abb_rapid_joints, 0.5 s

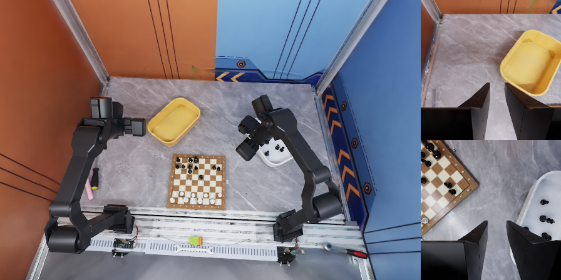R joints 21 91 83 -69 -7 -28, 297 -169 173, 16 20 -97, 77 -64 -1, 22. L joints 0 68 67 -47 0 0, 327 304 235, 67 0 -75, 0 -100 0, 17. Camera -105 -19 940, 47 1 -88, 5 -100 1
T_ROB_R: MoveAbsJ [21.3,90.7,82.9,-69.2,-7.0,-28.0], vmax, fine, tool0;
T_ROB_R: g_MoveTo 21.9;
T_ROB_L: MoveAbsJ [-0.5,68.1,66.7,-46.9,-0.2,-0.3], vmax, fine, tool0;
T_ROB_L: g_MoveTo 17.4;

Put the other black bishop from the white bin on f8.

T_ROB_R: MoveAbsJ [0.3,90.3,67.2,-54.4,-7.8,-31.4], vmax, fine, tool0;
T_ROB_R: g_MoveTo 22.2;
